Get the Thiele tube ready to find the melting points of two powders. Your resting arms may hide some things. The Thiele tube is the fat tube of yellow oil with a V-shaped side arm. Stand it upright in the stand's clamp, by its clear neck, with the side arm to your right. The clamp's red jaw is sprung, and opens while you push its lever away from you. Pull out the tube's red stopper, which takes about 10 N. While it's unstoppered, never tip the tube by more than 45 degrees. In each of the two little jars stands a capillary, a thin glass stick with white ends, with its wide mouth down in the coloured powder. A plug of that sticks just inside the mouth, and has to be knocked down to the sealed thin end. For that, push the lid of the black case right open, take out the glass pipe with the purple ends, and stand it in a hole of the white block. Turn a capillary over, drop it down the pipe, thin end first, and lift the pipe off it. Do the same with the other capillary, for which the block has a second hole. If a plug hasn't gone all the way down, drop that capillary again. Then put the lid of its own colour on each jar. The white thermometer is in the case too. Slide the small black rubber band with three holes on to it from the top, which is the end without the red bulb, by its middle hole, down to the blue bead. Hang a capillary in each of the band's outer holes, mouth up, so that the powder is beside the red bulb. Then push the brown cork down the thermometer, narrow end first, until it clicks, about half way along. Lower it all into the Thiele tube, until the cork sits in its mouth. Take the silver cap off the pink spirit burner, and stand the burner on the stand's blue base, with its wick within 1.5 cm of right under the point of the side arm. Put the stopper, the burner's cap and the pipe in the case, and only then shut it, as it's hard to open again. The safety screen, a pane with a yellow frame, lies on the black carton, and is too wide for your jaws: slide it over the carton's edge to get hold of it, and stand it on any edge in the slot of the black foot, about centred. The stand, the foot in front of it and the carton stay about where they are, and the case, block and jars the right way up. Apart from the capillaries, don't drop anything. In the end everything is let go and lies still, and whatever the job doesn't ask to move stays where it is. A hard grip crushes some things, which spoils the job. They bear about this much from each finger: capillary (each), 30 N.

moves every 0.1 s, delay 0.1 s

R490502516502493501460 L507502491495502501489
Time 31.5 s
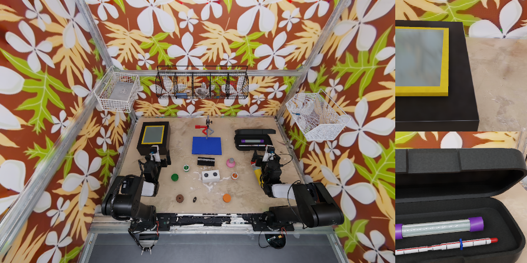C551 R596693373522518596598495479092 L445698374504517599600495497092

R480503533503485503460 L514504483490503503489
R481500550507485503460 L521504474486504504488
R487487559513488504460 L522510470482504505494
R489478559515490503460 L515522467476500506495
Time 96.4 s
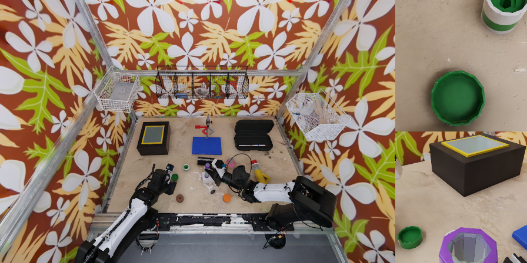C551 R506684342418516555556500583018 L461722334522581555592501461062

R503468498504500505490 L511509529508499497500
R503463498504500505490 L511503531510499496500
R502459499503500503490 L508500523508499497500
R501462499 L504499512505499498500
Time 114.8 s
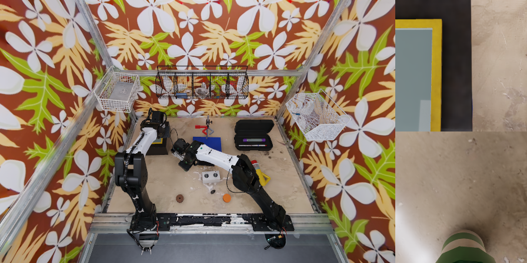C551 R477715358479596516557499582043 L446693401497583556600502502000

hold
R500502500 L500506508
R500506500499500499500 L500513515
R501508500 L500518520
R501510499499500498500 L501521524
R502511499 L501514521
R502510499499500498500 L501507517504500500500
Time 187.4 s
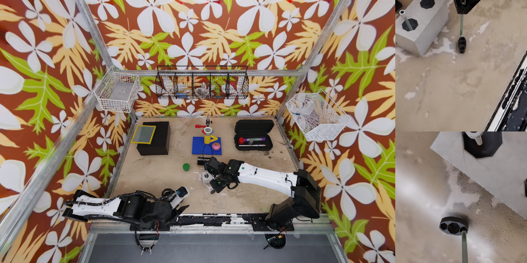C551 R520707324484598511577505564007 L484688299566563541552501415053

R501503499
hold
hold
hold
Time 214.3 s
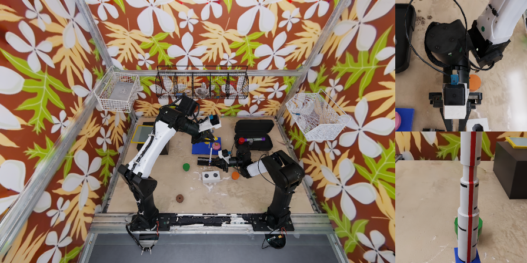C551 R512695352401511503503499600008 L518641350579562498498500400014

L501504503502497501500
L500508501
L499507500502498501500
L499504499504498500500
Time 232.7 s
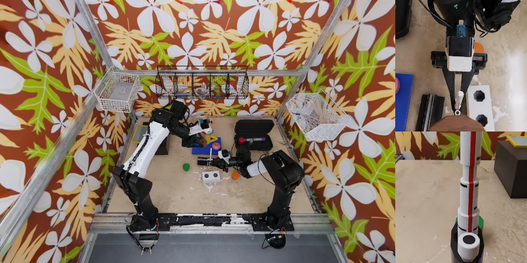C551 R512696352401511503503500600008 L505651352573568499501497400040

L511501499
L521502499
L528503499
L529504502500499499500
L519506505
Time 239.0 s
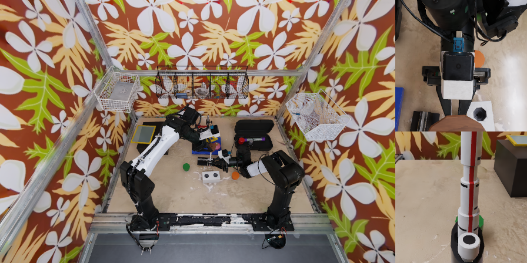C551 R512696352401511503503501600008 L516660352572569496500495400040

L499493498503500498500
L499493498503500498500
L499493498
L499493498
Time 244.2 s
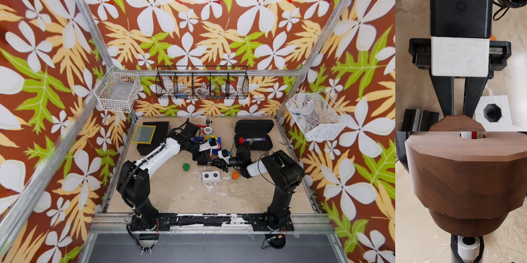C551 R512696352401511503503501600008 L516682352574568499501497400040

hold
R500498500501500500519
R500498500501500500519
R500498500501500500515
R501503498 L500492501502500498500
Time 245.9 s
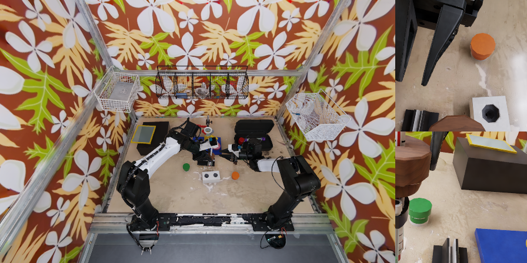C551 R528686369405517525521476595019 L516676352574567500501499400040

R544491567506526476500 L485466525494473505500
R549494565504526475500 L479469534496466505500
R553496562502525473490 L474468541499461505500
R556495559502523472490 L471465547502458504500
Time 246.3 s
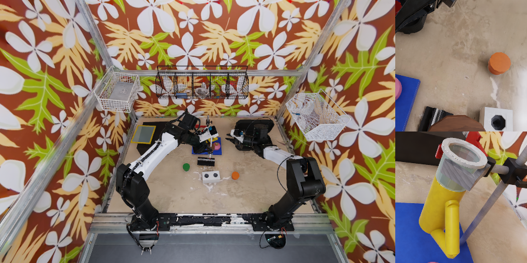C551 R541677392420530551537458583014 L514666360571568516526495404040

R561498556500522470495 L472460549504458502500
R564505553498521469500 L471459549504457501500
R570512548494521468491 L477459544504464500500
R574513543492521467491 L483461538504471500500
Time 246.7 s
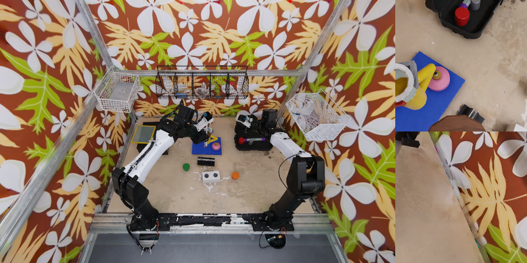C551 R559666411443542570540439568000 L509651371562566543558499418040

R577515539491520465500 L485474535502475501500
R579518536490519465500 L485490532499476503500
R577532531487517466500 L487505524497482505500
R576544527484516468500 L490510517497487505500
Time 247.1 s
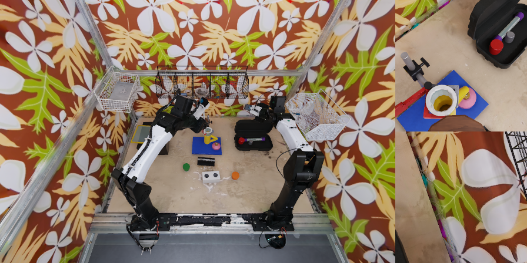C551 R581661426473554580531426560000 L507641378554563556572500430040

R563553520483513475500 L492510513498491505500
R552554516484510481500 L494508511499493504500
R540548510486508485500 L496507511500495503500
R533538509489506487500 L496506511500495503500
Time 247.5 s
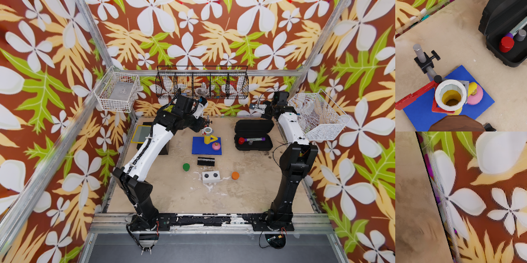C551 R598672433494566575522428565000 L506642379551565557575499433040

R523528505492505491500 L498505510500496503500
R515521502494503494500 L499503507500498502500
R509519500495502497500 L499501503
R507518500495502498500
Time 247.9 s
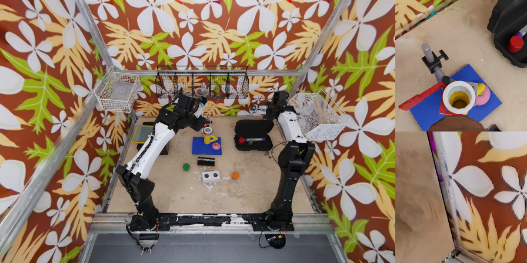C551 R602675434500568573518428567000 L505644382548566558577501436040

R506518500495502499500
R506518500495502499500
R505517501496502499500
R504513500497501500500
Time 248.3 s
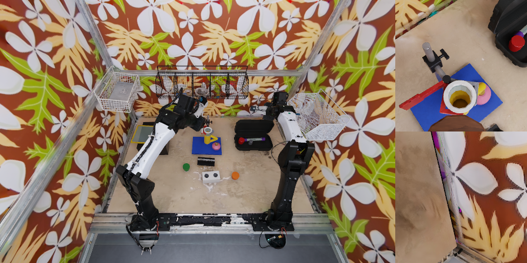C551 R603678434502570571518430569000 L505644382547566558577501436040

R502506500
hold
hold
hold
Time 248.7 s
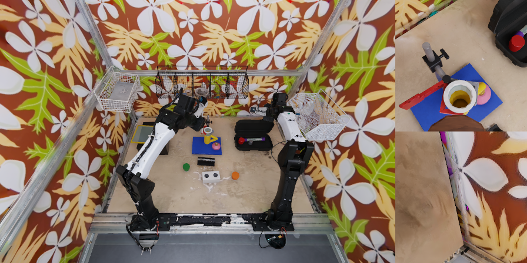C551 R604680434502571570519431570000 L505644382547566558577501436040

hold
R499510501 L507499508
R499520501 L515500517
R499529500 L522502526
R499529499 L525511529
R499512493504500500500 L521517524497499502500
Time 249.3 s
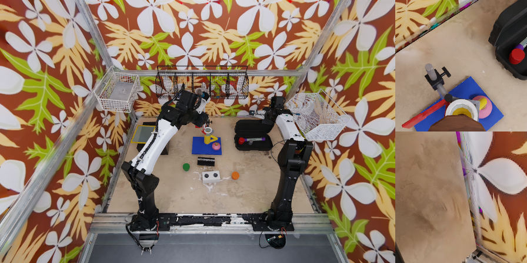C551 R604689434502573569519432571000 L511641389549563560576502435040

R499502482503500500500 L516517518497499501500
R498502469 L509516510497499501500
R498504463 L505515506
R499508461497500501500 L503516504
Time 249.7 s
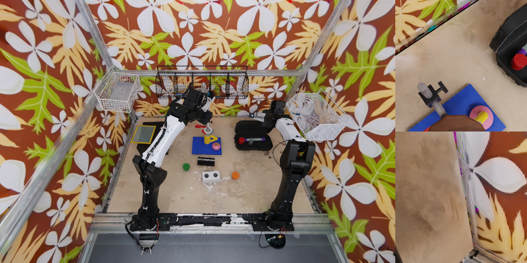C551 R604688429503569573518428567000 L514645393548565559576502435040

R499510461497500501500 L503520504
R499512462497500501500 L502521503
R498512464 L502513501
R498507467 L501506501504499497500
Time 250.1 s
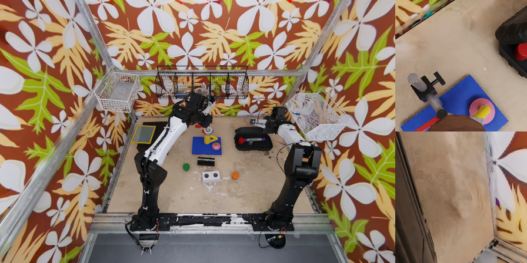C551 R604696415503574567519434572000 L515657393546570554576501435040

R498500471504499501500 L501502501506499496500
R499491474506499500500 L501502501506499496500
R500486476508499500500 L502504502505499496500
R503475471508498500500 L502503503505499496500
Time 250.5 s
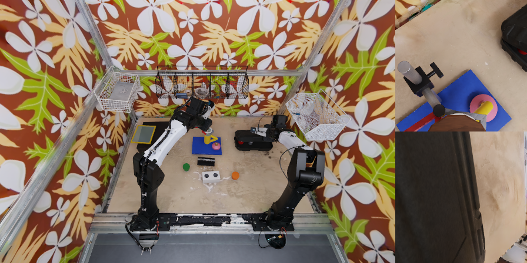C551 R604700405504575566520435573000 L514662393546569555576501435040

R507467465507498500500 L502502502505499496500
R509460460506498500516 L501500501504499497500
R508461456505498501516 L501498501504499497500
R503472458502497501536 L500497501504499497500
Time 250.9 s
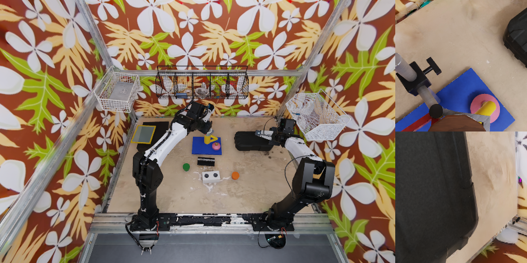C551 R609688395505570571520430568021 L515666393547569556576501435040

R499483463500496502525 L499500499504499497500
R495494475498496502513 L499501498503499497500
R493500484498497502500 L498501499503499497500
R493501490499497502500 L499496500504499497500
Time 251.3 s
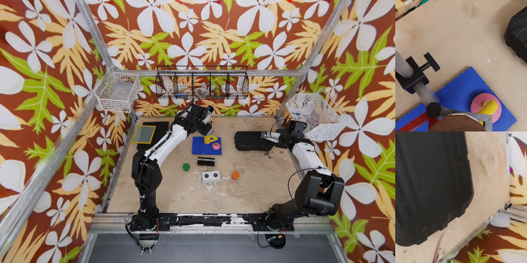C551 R610685389505571570519430569040 L515669393547569556576501435040

R493500492 L499493500504498497500
R494499493 L500490500504499497500
R494499493 L499489500503499497500
R495498494 L499490499503499498500
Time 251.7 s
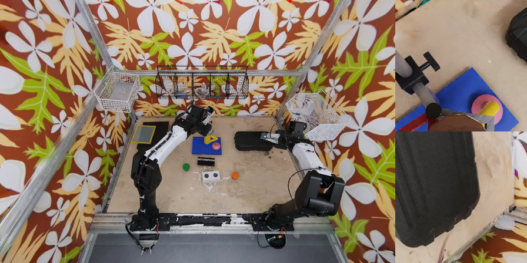C551 R609686388503572570519431570040 L515669393547568557576501435040

R497496497 L499491499502499498500
R499497499 L499492499502499498500
L499495499
hold
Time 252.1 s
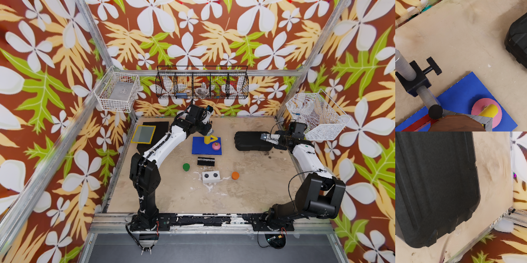C551 R608685387502571571519431569040 L514666393548565558577501436040

L500502500
L500503501
L500502500
L500503500
L500503500
L500503500
L500502501
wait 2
L501504500
L501507500
L501511500
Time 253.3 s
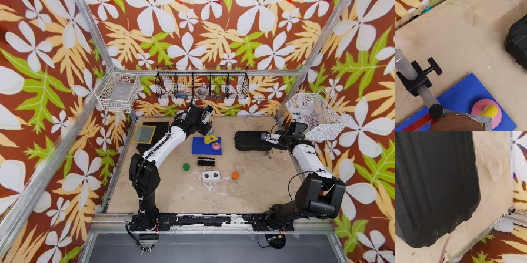C551 R609685387502571570519431569040 L514667393548565559577501436040

L501511500
L501510501
L501508501
L501508501
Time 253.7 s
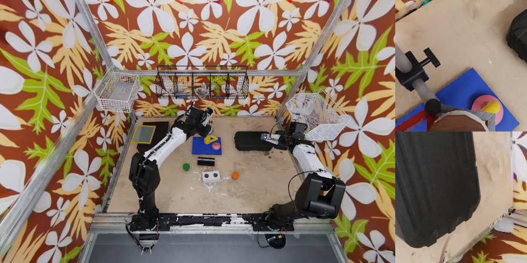C551 R609685387502571570519431569040 L514672393547566558577501436040

L501508501
L501504500
hold
hold
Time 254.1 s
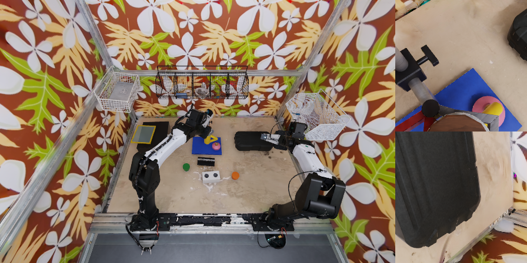C551 R609685387502571570519431569040 L514674393548566558577501436040

hold
L500501499500500500519
L500501499500500500519
L500500499500500500512
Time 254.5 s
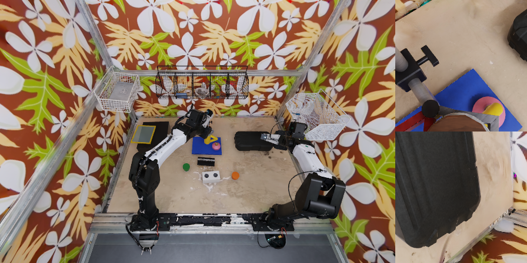C551 R609685387502571570519431569040 L514674393548566559577501436058

hold
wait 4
L489498489
L480497478
L465496469505503506500
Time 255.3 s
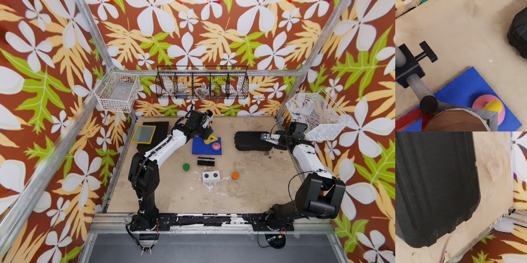C551 R609685387502571570519431569040 L512675390547567558577501436058

L458493469511507511500
L445496476518509517493
L436503482521510521493
L431508486524510524495
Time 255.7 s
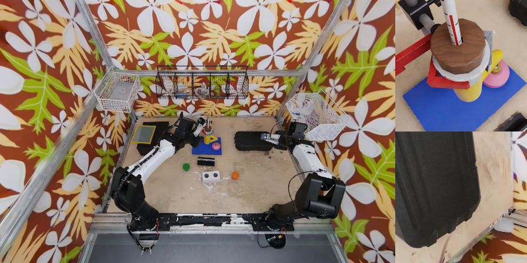C551 R609685387502571570519431569040 L496674378544564563572517433052

L431509488525511525500
L433508490527513525500
L435507493529514524500
L437507494530516523494
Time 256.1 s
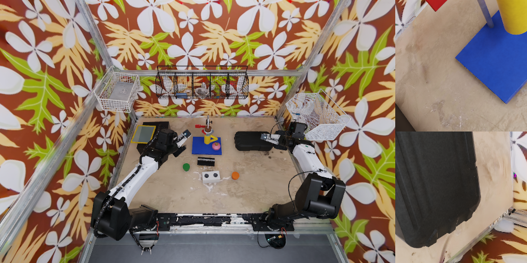C551 R609685387502571570519431569040 L471678373534557575561547436051

L440507495530517523494
L441505497530517523494
L442504499531516523500
L440506501530514522500
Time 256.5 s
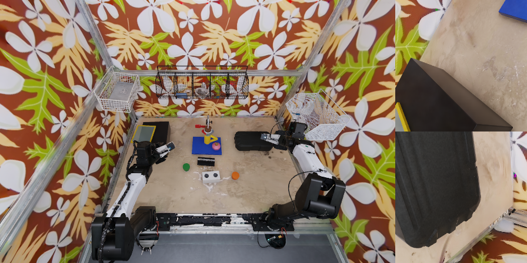C551 R609685387502571570519431569040 L446684370527544586545573449043

L440507502530513522500
L442506505528512522500
L444507506527512522500
L447505507526511521494
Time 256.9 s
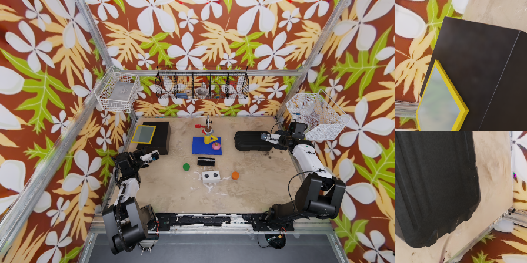C551 R609685387502571570519431569040 L421691371522529593530589466043

L448505507526510520494
L450505511524507521500
L449505515523505521500
L459500525522506520500
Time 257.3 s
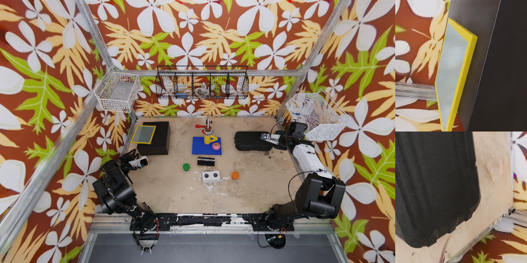C551 R609685387502571570519431569040 L403699374520515597518596481037

L468500531520508518500
L482501529516509514500
L489504525512508511500
L497505514507506506500
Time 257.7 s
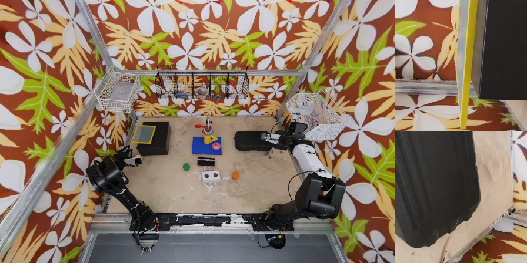C551 R609685387502571570519431569040 L392699384523500597501600499037

L500506507503504502500
L503507502500503500500
L502509501499502498500
L501511501498502497500
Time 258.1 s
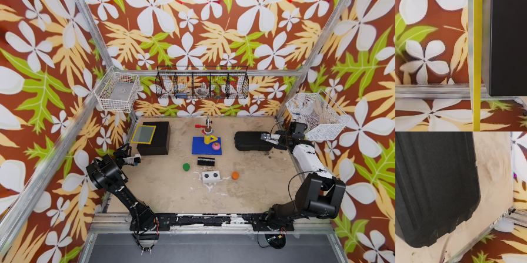C551 R609685387502571570519431569040 L392697385525498597498600503037

L501512501498502497500
L500512501497502497500
L500508501498501498500
L500503500
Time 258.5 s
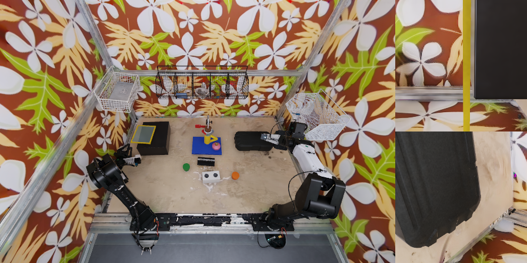C551 R609685387502571570519431569040 L393700385526498596499600502037

L500503500
L500503500
L499503500
L499502500
hold
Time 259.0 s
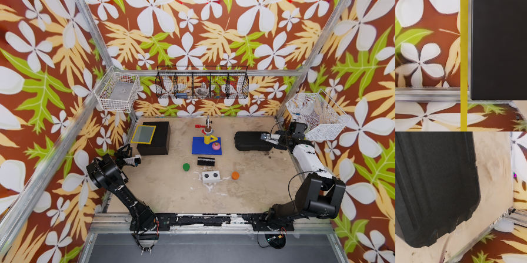C551 R609685387502571570519431569040 L393700385527499596500600501037

hold
hold
hold
L502500510
L504501519
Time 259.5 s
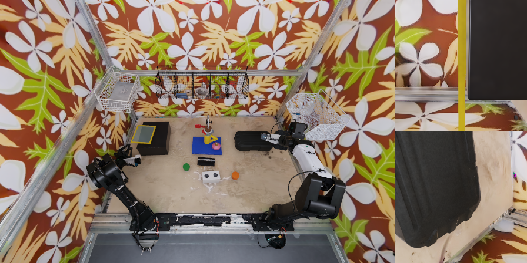C551 R609685387502571570519431569040 L393700386527499596500600501037

L505502525
L504502525
L501502521
L500501520499497499500
